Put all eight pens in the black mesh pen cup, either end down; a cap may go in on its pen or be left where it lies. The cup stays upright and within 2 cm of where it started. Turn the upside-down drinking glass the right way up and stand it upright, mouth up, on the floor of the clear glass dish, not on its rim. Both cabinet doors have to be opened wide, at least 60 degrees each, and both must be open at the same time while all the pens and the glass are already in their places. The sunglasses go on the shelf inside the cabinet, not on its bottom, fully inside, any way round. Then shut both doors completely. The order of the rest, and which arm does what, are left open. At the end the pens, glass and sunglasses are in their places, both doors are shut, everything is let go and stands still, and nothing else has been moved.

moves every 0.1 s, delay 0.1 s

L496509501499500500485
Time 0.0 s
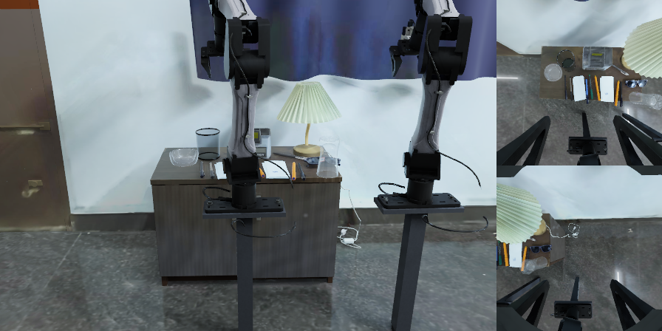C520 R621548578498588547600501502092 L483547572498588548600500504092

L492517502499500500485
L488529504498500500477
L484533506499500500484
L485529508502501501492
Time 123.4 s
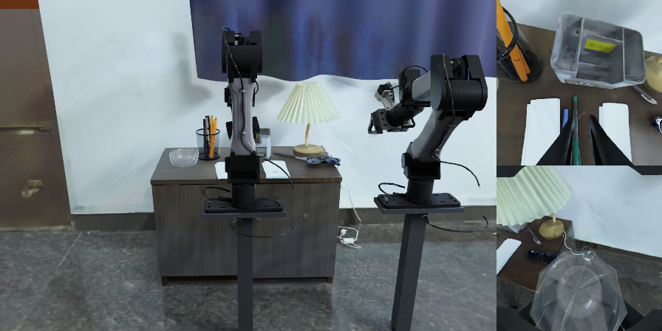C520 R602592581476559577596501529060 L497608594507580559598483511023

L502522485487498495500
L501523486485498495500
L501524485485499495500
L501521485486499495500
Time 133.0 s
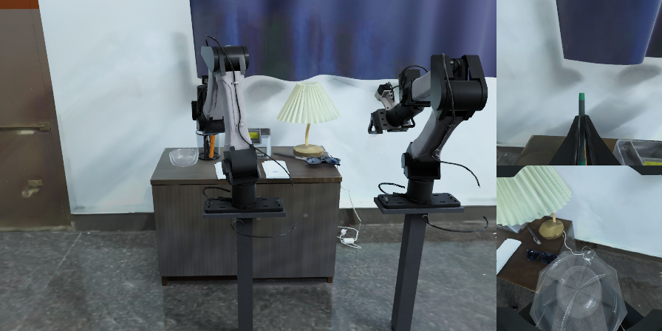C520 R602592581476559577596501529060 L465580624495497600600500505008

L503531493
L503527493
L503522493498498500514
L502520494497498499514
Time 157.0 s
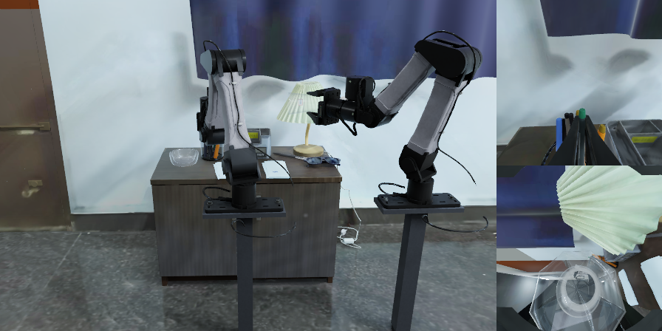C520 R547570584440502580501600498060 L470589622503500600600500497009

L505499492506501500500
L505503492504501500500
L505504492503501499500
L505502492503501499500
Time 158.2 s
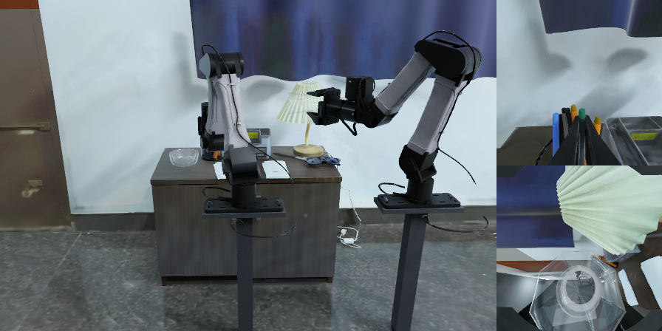C520 R547570584440502580501600498060 L471591621503496600600500497009

L502498496
L501497498
L501497499
L500497499
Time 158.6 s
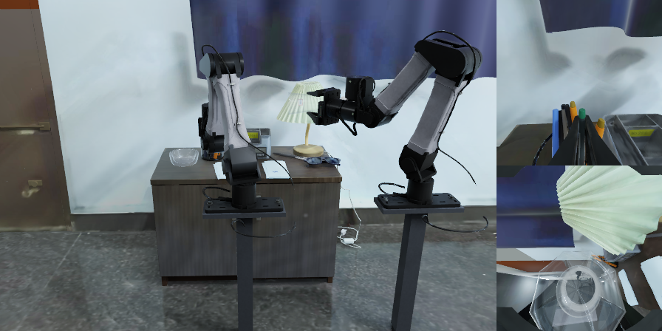C520 R547570584440502580501600498060 L472591620503496600600500497009

L500497499
L500497499
L500497500
L500497500
L500497500
L500497500
L500497500
L500497500
L500497500
L500497500
L500497500
L500497500
L500497500
L500497500
L500497500502500500509
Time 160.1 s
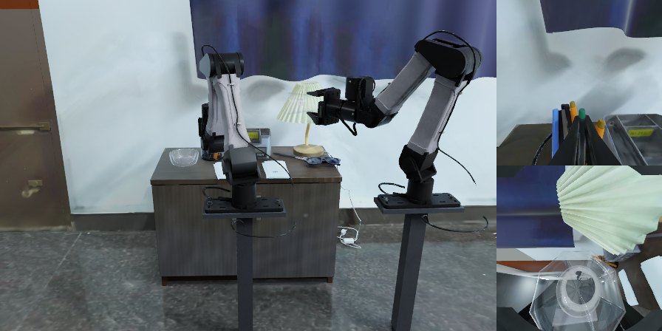C520 R547570584440502580501600498060 L472591620503496600600500497009

L500497500502501500509
L500497500502500500506
L500497500
L501495496
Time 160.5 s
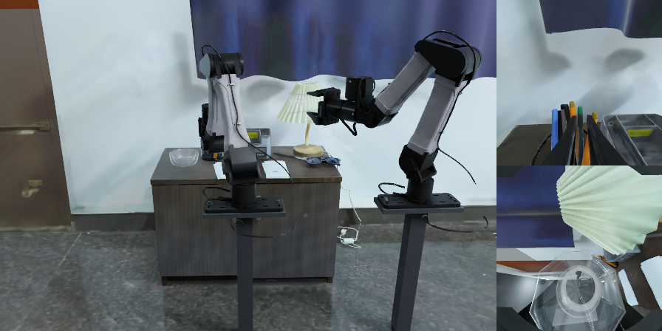C520 R547570584440502580501600498060 L472591620504496600600499496016

L499493491
L499487481
L500480472
L506468465500502497511
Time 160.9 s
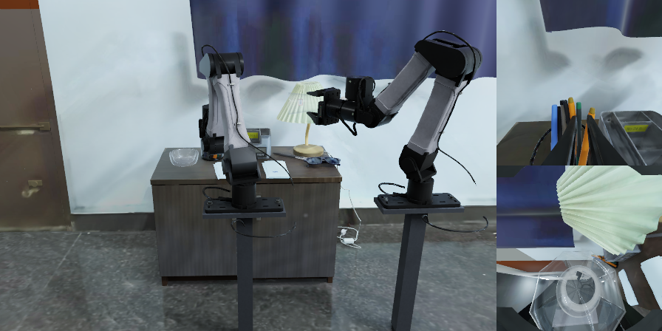C520 R547570584440502580501600498060 L473592617504497600600498496016

L510456463500503495511
L520459467497505490517
L525481471488507484512
L523510480479507481506
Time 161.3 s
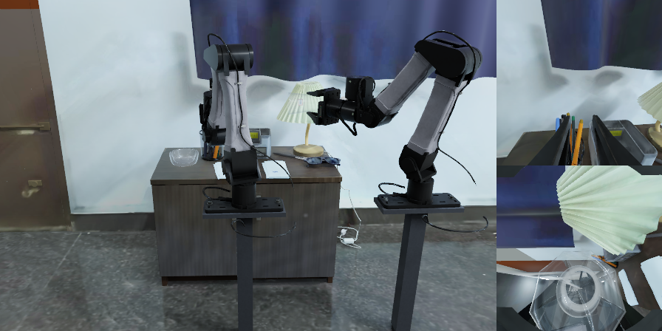C520 R547570584440502580501600498060 L476572605507484598600499493035

L526526482473507477511
L531532481470508475511
L527535482471507477506
L527535480471507476511
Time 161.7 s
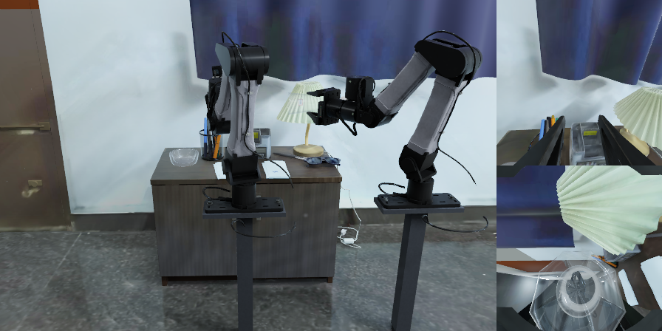C520 R547570584440502580501600498060 L485563598514487598598485484049

L529540479468507474511
L525542482470506478506
L527540479470506478511
L528543478469507476511
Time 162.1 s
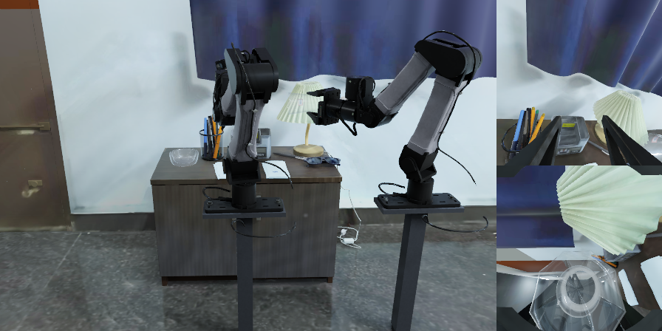C520 R547570584440502580501600498060 L493561592521493598592468478062

L534540474468508473516
L534536472469508472511
L533538472468508472515
L532538472468507472510
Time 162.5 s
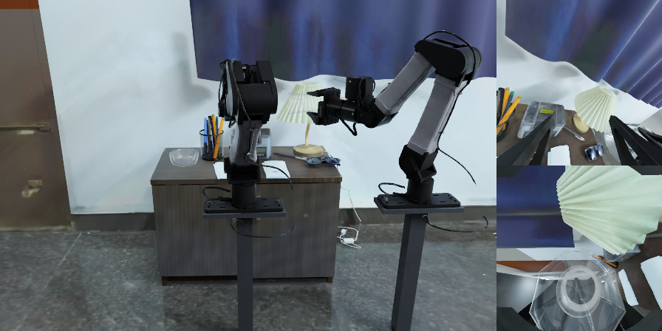C520 R547570584440502580501600498060 L504560586531499595580447473083

L531537473468507473507
L531535473469506474500
L528535476469505475500
L524534479470504477500
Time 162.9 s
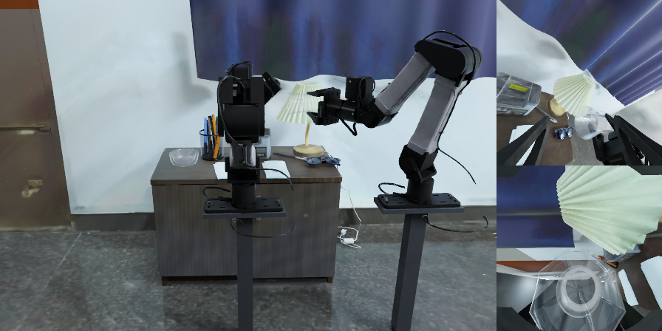C520 R547570584440502580501600498060 L516560578545503589560425473091

L514534484473501483500
L510534487475500485500
L508533488478499487500
L508533488479500488500
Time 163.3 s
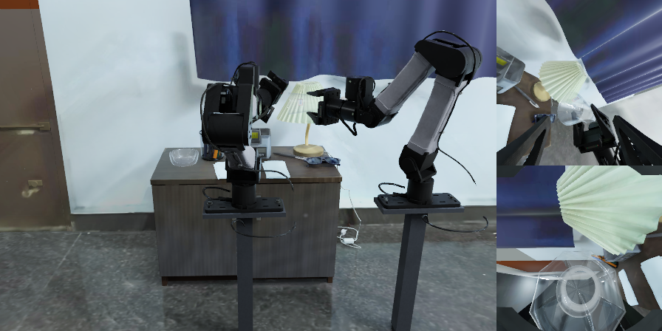C520 R547570584440502580501600498060 L524561574553505585542412479091

L505532490481499491500
L503529492482499491500
L503527492483500490500
L503526492484500489500
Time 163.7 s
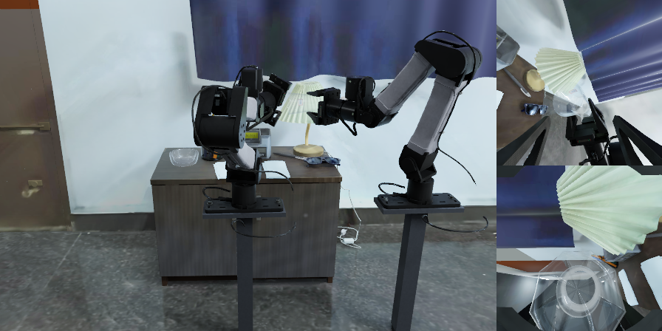C520 R547570584440502580501600498060 L527563572556506583530406486091

L503523493486500490500
L504520493487502486500
L503518494488503482500
L502518495488504482500
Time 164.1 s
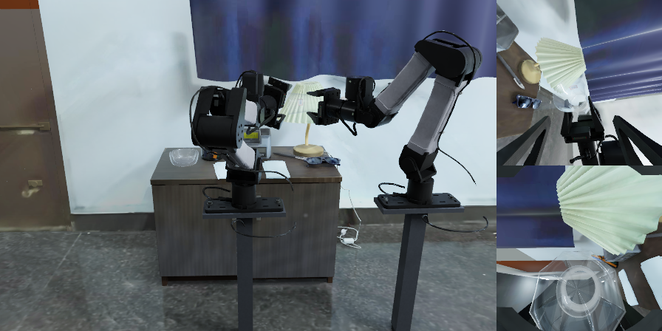C520 R547570584440502580501600498060 L528565571558502581516402491091

L502515496489504484500
L501514498490503490500
L501515498491502495500
L500517498491501499500
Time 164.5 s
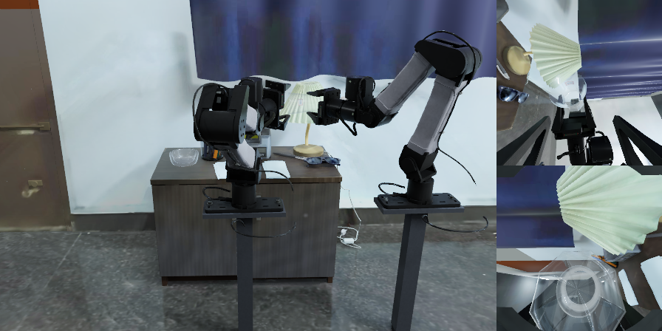C520 R547570584440502580501600498060 L529564570562494579500400493091

L499520499491500501500
L498523499489500502500
L498525500489499503500
L498525500489499503500
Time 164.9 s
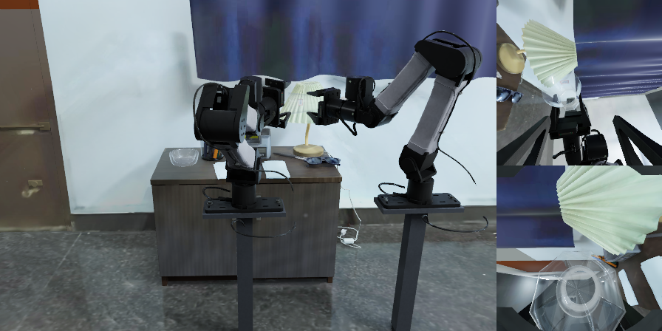C520 R547570584440502580501600498060 L530562569562492578497400491091

L499526500488499503500
L499525500489500503500
L499520500491500503500
L500517501493500502500
